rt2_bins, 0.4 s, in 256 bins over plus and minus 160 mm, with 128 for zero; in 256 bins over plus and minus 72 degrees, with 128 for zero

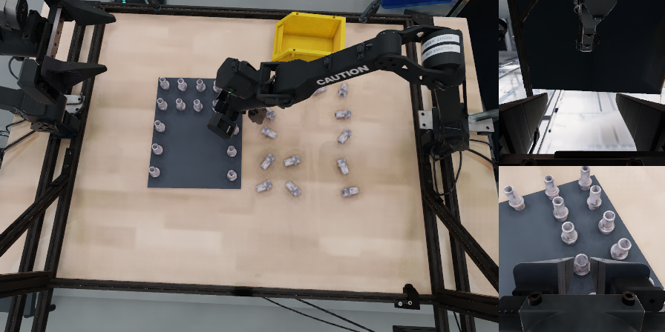R 74 86 40, 23 63 -75, 94 -35 0, 18. L 0 223 362, 0 -100 -4, 100 0 1, 80. Camera -296 -3 768, 28 0 -96, 4 -100 1

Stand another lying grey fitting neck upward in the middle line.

0 130 116 148 132 128 128 142 128 128 128 128 128 128 0
